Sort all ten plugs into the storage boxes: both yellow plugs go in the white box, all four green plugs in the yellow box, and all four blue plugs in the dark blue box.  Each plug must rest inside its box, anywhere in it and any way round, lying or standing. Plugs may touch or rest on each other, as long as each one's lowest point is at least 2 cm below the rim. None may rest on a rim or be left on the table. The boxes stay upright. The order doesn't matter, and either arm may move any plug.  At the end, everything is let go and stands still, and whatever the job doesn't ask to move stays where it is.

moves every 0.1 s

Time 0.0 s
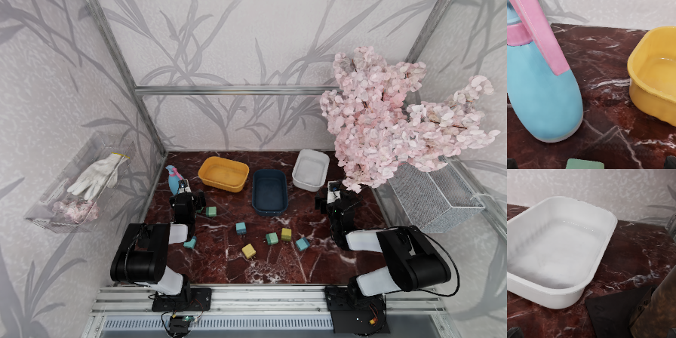C551 R589693377510529595598480495093 L431699380474538589596504527093

L509498493493512499483
L519495487486524497483
L525492480482534496490
L531491477480540496500
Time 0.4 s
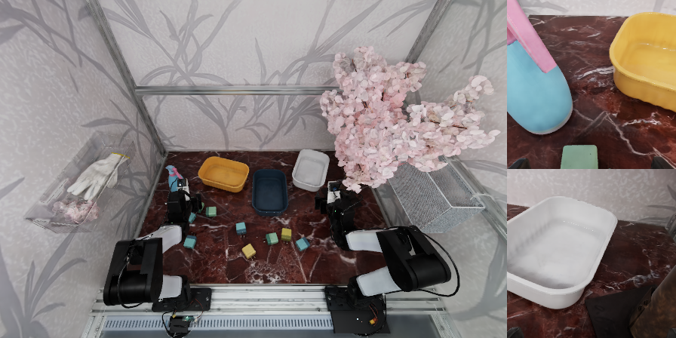C551 R589693377510529595598480495093 L433696376490547588599503510076

L532498476479542497500
L531503474477542498500
L528501474479540499500
L525496474481539500500
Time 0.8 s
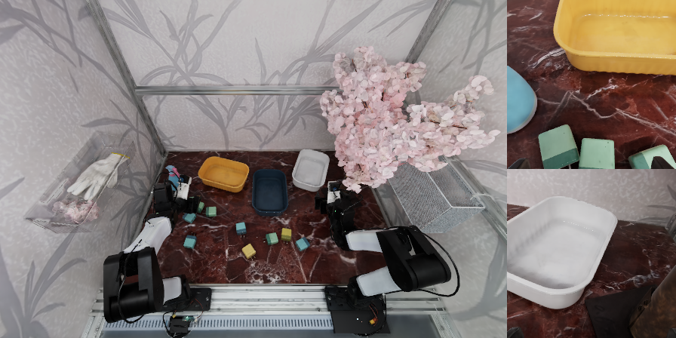C551 R589693377510529595598480495093 L439694372519563576597501474076

L525495473482539502500
L526497471482539503500
L527502467481543506500
L527505464481546509500
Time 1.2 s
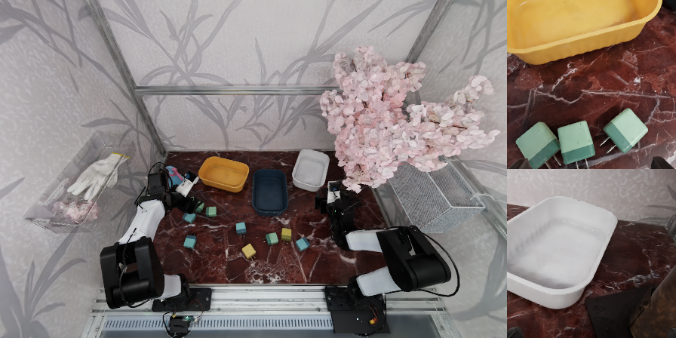C551 R589693377510529595598480495093 L443692368536573558584501446076

L522513466481551513500
L518519467482554516500
L513524475484554518500
L506527482486553521500
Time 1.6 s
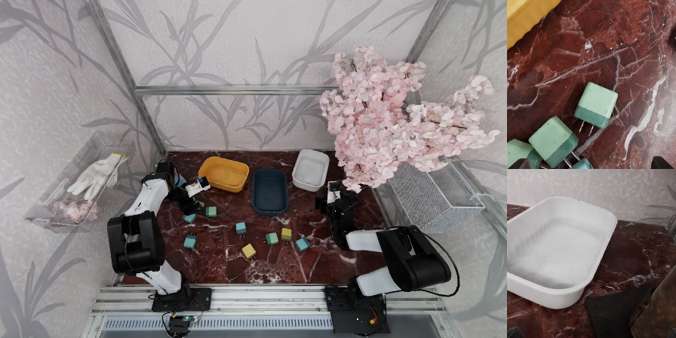C551 R589693377510529595598480495093 L448696363544586525549500413076

L508527495491541517500
L512528505495529513500
L509518502497516507500
L504508499498508504500
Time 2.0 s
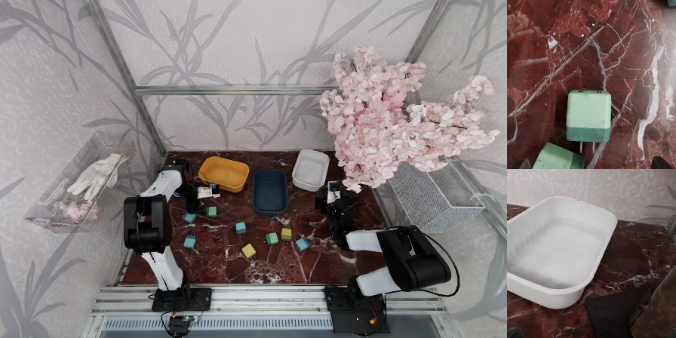C551 R589693377510529595598480495093 L452706364535594505515499401076

L499500499499504501500
L498498500
L499497500
L499498498
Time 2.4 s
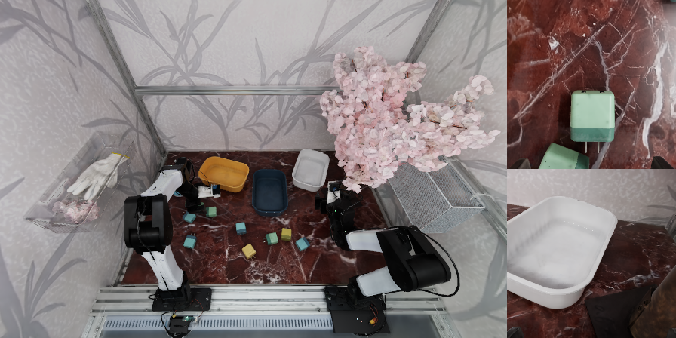C551 R589693377510529595598480495093 L452706365534594505513501401076

L499500496
L499501495
L500501496
L501500498
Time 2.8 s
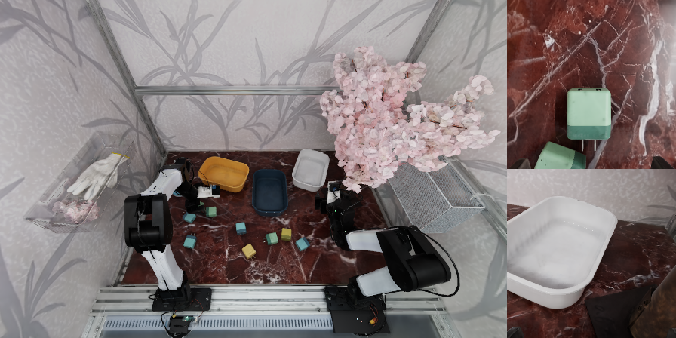C551 R589693377510529595598480495093 L452706364534594503512499401076

hold
hold
hold
hold
L506516508503501500493
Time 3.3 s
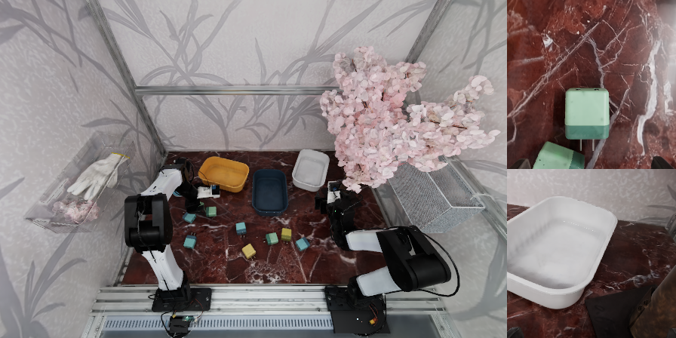C551 R589693377510529595598480495093 L452706364534594503512499401075

L511532516506502500493
L514542514505501500500
L516545508503499500500
L512532501501499500500
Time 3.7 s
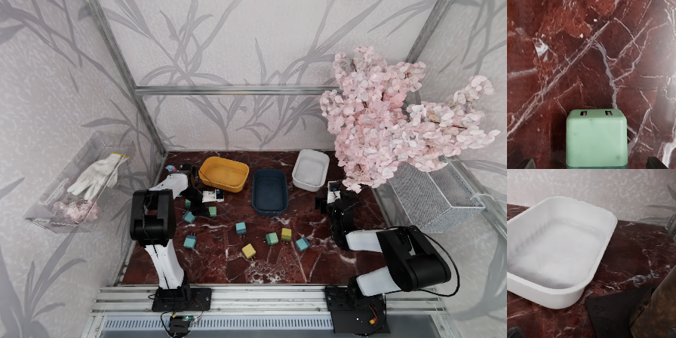C551 R589693377510529595598480495093 L455717366534594503510500401070

L508519497499499500500
L504509497
L503506497
L503506496
L503506496
L503506496
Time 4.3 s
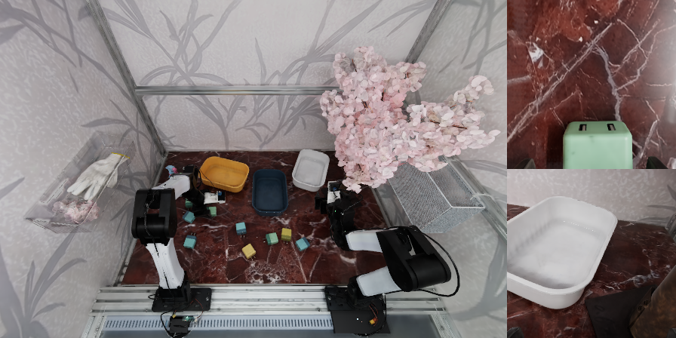C551 R589693377510529595598480495093 L456720366534594503510500401070

L503506496
L502505497
L501503499
hold
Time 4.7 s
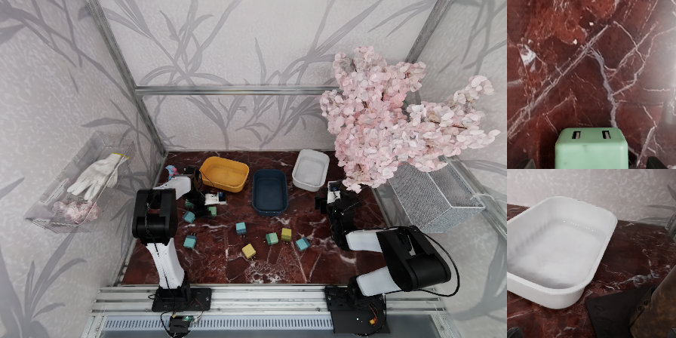C551 R589693377510529595598480495093 L456721366534594503511499401070

hold
hold
hold
L500500499500500500460
